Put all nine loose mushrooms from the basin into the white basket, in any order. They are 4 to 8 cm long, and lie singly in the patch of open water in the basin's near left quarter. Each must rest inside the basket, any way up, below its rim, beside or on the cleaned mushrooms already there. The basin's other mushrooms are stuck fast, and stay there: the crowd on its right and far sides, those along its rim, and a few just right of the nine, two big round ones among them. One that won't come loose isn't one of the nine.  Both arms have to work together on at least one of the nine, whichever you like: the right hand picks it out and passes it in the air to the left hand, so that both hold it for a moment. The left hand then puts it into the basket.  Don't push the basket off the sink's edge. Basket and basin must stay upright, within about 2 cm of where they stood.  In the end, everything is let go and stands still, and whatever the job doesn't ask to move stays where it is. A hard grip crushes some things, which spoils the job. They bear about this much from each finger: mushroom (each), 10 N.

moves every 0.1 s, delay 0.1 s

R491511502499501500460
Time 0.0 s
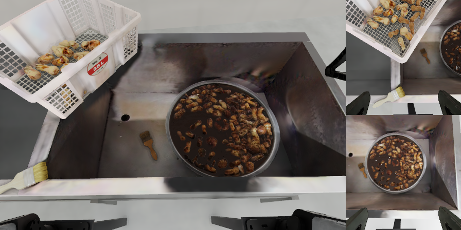C562 R583564307500589545600500501092 L410563305500588547600499500092

R483523504498501501460
R476531504497503501464
R475529502498505501483
R475526501499506501491
R483517500500506501500
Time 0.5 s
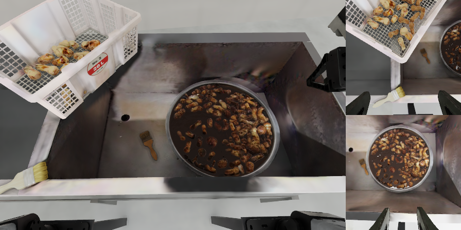C562 R575577309498592540600501502037 L410563305500588547600499500092

R484518500500507501500
R482521503500507500500
R478527503499506501500
R484520502499506500500
R484523502498506500500
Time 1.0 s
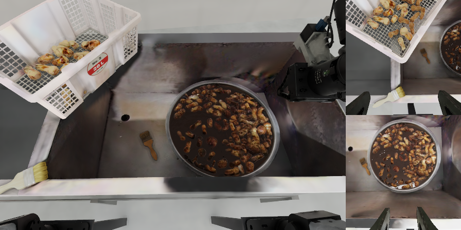C562 R566588310498593537600502499036 L410563305500588547600499500092

R482527505497506500500
R478535505495506501500
R484528503496506501500
R484527503497506501500
R482529505497506500500
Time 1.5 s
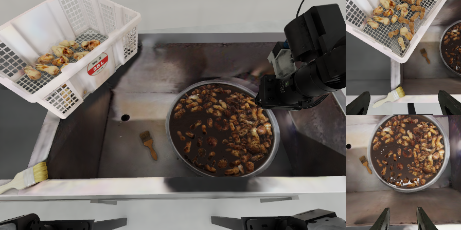C562 R558600312499595532600503494036 L410563305500588547600499500092

R478535505496506500500
R484529502496506500500
R485528502496506500500
R483529505497506500500
R479536505495506500500
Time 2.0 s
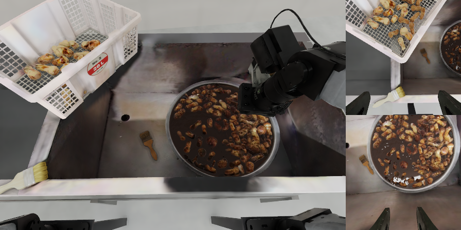C562 R551611314499596528599504490036 L410563305500588547600499500092

R485529501496506500500
R485529502496506500500
R483530504497506500500
R480537504496505500500
R485530501496505499500
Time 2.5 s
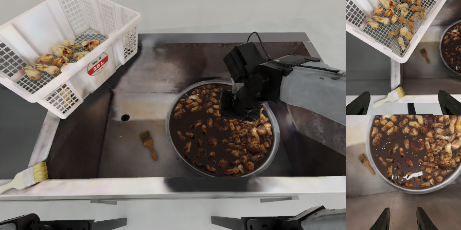C562 R542626316500598521599504484036 L410563305500588547600499500092

R486530501496505499500
R484532503496505500500
R481537504496505500500
R484528503497505500500
R483526504497505501500
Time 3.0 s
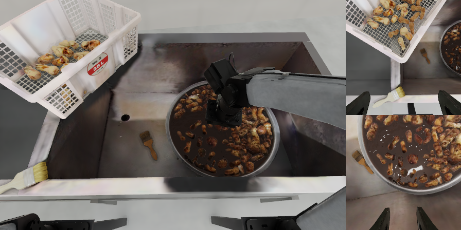C562 R538640316502599515598501480036 L410563305500588547600499500092

R480528508498505502500
R477534510498505502500
R479524509499504503500
R478523510499504503500
R477526512499504503500
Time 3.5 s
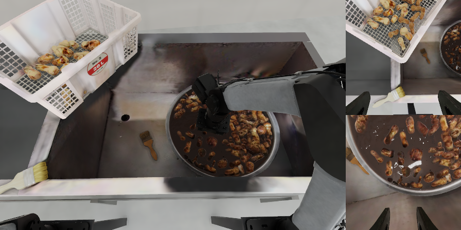C562 R534654315504600508597498475036 L410563305500588547600499500092

R474534512498504503500
R479526508498503503500
R480526508499504503500
R479528511500504504500
R478536511499504503500
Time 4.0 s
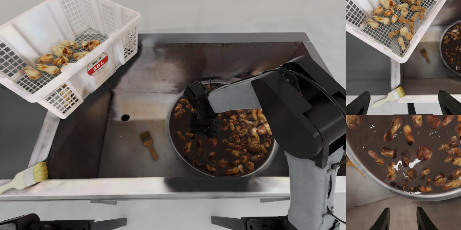C562 R529667317504600504596497472036 L410563305500588547600499500092

R482529506498503502500
R483529506498503503500
R482529509499503503500
R482532509499503503500
R485531506498503502500
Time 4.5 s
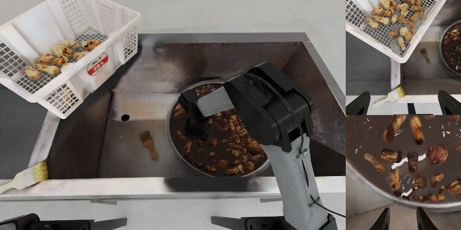C562 R526681318504600500595496468036 L410563305500588547600499500092

R486518505500502503500
R487514507501501503500
R487512508502501503500
R489515506
R490514504
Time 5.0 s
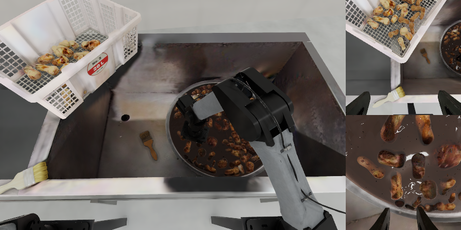C562 R524690318504600498594496466036 L410563305500588547600499500092

R490511504
R489509506
R488509506
R489509506
R489509505500500502500
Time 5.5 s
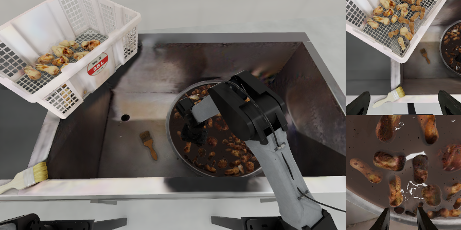C562 R524694318504600498594496466036 L410563305500588547600499500092

R490506505
R490503506
R490501505
R491501505
R491501504
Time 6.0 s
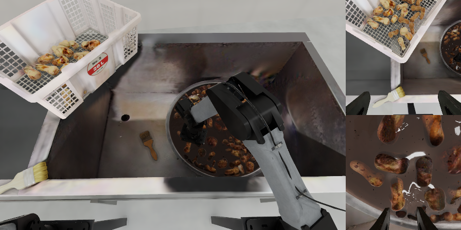C562 R524695319503600498594496466036 L410563305500588547600499500092

R491501504
R493501502
R496501501
hold
hold
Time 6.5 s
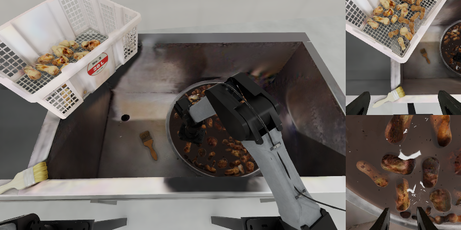C562 R522696320502600498594498466036 L410563305500588547600499500092

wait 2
R499509500500502500500 L506503500501499499495
R498518500500503500500 L512507500502498498495
R499526498 L520510500505496496495
R500528498 L526509498508494495495
R499524499501501500495 L529509496509493493495
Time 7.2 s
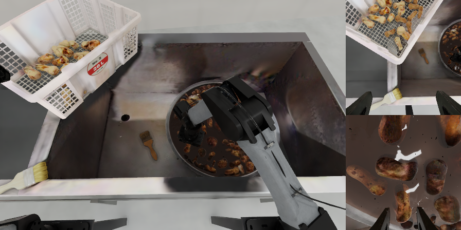C562 R522702319502600497593497464036 L414567306502588548600497500086

R499521501501500500495 L529510496508491492495
R500516501501500500495 L528511497508490491495
R501513500500500500495 L527512498508489491495
R501507500500500500495 L525512498508489490495
R500503501500500500495 L523512498507489490495
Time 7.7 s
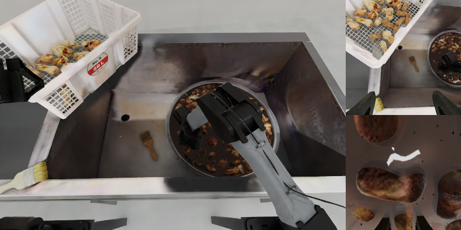C562 R521710319502600497593497464028 L428573306507581558599489504077

R501502500500500500495 L522511499507489490495
R502502499500500500495 L522511499507489490495
R502502499500500500495 L521511500508489490495
R502502498500500499495 L520510500508489489495
R503502498500500499495 L519510500507489489495
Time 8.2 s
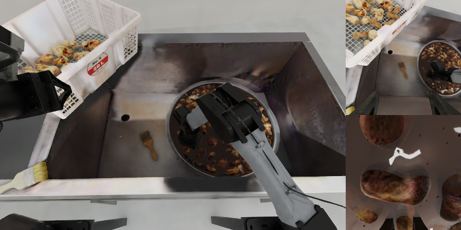C562 R521710319502600497593498463020 L439580306512574566597477509068

R503502498500500499495 L519510500507490489495
R503502498500500499495 L518510501507490489495
R503502498500500499495 L518510501507490489495
R503502498500500499509 L518510501507491489495
R503502498 L517511501507491489500
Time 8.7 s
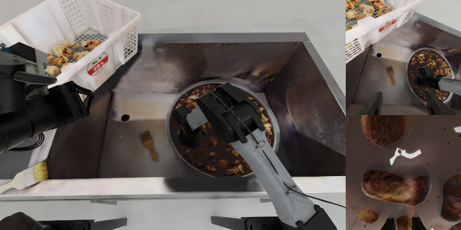C562 R521710319501600498593498463019 L450586307516566573592464513059

R499494505502500500500 L517511501507491489500
R494486512504500502500 L517510502507491489500
R495475510503500501500 L517510503507491489500
R496464509503500501500 L516512503506491489500
R494450509503500502500 L514514503505492491500
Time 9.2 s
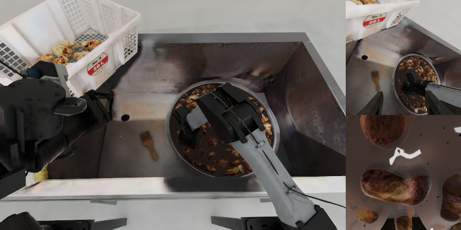C562 R521710319502600497593497463019 L460591308520556581585449513057

R490438515504500504500 L512513503504493492500
R487435518504500506500 L510511503504494493500
R485435518503499509500 L511511503504495493500
R486437514500499511500 L512511503504495493500
R486441510499498512500 L512512502503495493500
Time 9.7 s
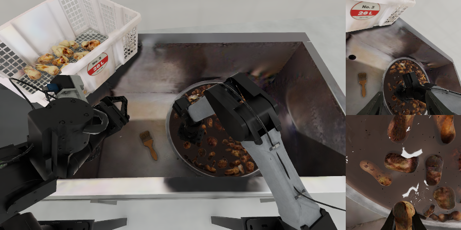C562 R520694320500600497593499464019 L467596309522548585579440514057

R486440512499498514500 L512512503503495493500
R486438513498498515500 L512512503503496493500
R486439513498498516500 L512512503503496493500
R482438516499498517500 L512513503503496493500
R478435520500498519500 L514514504503496493500
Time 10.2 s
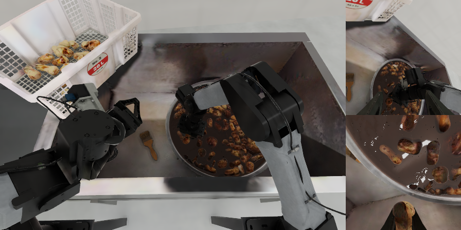C562 R517678319489599489593506463019 L473601311524541588572431512057

R476434523502498519500 L512514504503497494500
R474431526503498520500 L513515504503497494500
R474429525502498520500 L513515504503497493500
R474432524502498520500 L513515504502497494500
R474431524503498520500 L512516505502497494500
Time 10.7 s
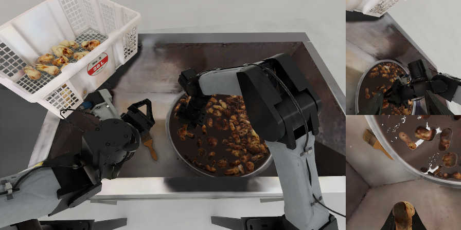C562 R512663322475595481591517462019 L480606314526533591564424509057

R474429524503498520500 L513515506503498494500
R475430523503498520500 L513516506502498495500
R474428524504498520500 L512517506501499496500
R476430522504498519500 L512513507502499495500
R477435521504498517500 L512509508502499495500
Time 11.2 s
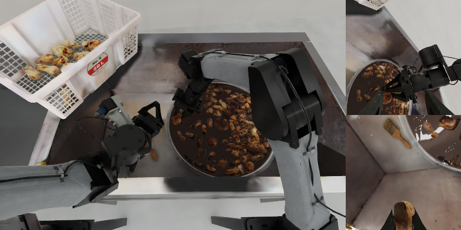C562 R504648327461589477588529461019 L486613316527528592559419508057

R481442518504499516500 L512505507502499496500
R485452515503499513500 L512500508502499496500
R489460511502499511500 L512496508502499496500
R490465511503499510500 L510496508502499496500
R492472509502499509500 L509495507502499496500
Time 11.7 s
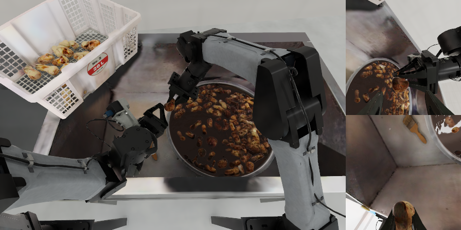C562 R498634332451584477584539462019 L488618318527528592558419508057

R494476507501499507500 L508495507502499497500
R495478507501499507500 L508494507502499497500
R495479507501499507500 L508494507502499497500
R495480506501499507500 L508494507502499497500
R496481506501499507500 L507494506502499496500
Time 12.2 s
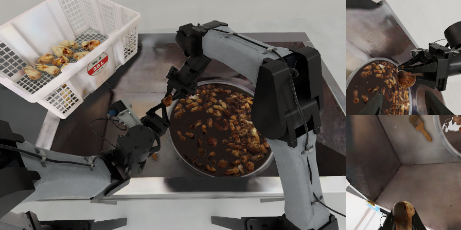C562 R496629333448582477583542462019 L489619319527528592558419508057

R497483505501499506500 L506493505502499496500
R498485505501499505500 L505493505502499497500
R499487505502500505500 L505492505502499497500
R499487504502500505500 L505492505502499497500
R500487502501500504500 L505492505502499497500
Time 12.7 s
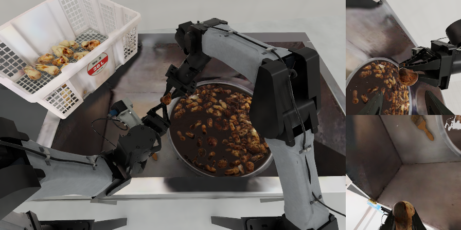C562 R496628333447582476582542462019 L490620320527528592557418508057

R500487502501500504500 L504494503502499497500
R501488502501500504500 L502497502
R501489503502499503500
R500490502502499502500
R498490502502499502500
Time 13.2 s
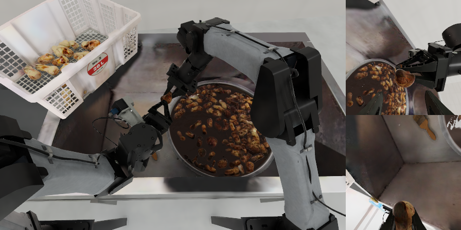C562 R496627334445580476581544462019 L491618321526525593555417507057

R498491502
R498492502
R499494501
R500495501
R500495500
R500495501
R500495501
R500496501
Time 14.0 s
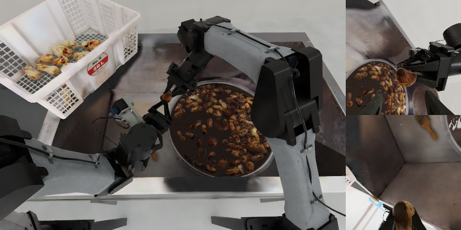C562 R496626334444579476581546463019 L491618321526525593555417507057

R500498500
hold
hold
R500502499
R500502499
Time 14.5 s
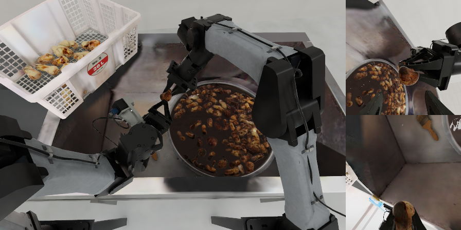C562 R495625334444579477580546463019 L491618321527525593555417507057

R500502499
R500502499
R500502499 L505500507
R500502499 L509499515
R501502499 L507499513
R500502499 L505504513
R500502499 L502508514498501503500
R500502499 L501509515498501503500
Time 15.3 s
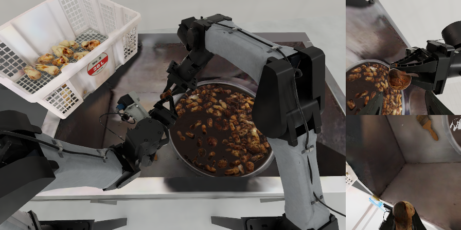C562 R495625334444579477580546463019 L495617325527523594553415506057

R501502499 L500507513498501503500
R501502499 L500507511499502503500
L500507511499502502500
R500502499 L499507510499502502500
L500504510
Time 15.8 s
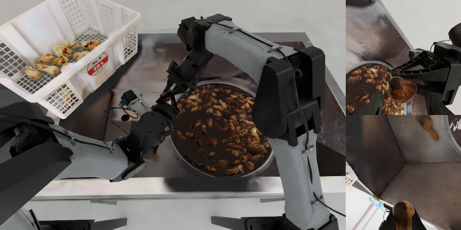C562 R495625334444579477580546463019 L496619329526525593554416507057

L501502510
L500502509
L499502506500501502495
L498502504499501502495
L498501503499501502495
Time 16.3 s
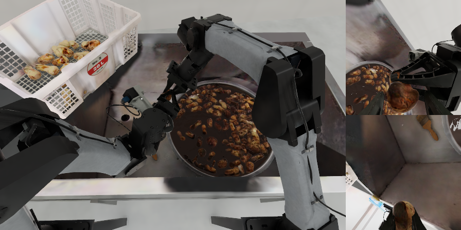C562 R495625334444579477580546463019 L497619331527525593554416507054

L498501503499501502495
L497502503499501502495
L498501502500501501495
L499500501500501501495
L500500500500500501495
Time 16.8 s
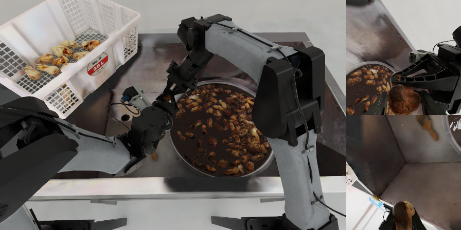C562 R495625334444579477581546463019 L496620332527525593555417507045

L499500500500500500495
L499500500500500500495
L499500500500500500495
L499500500500500500495
L500499500500500500495
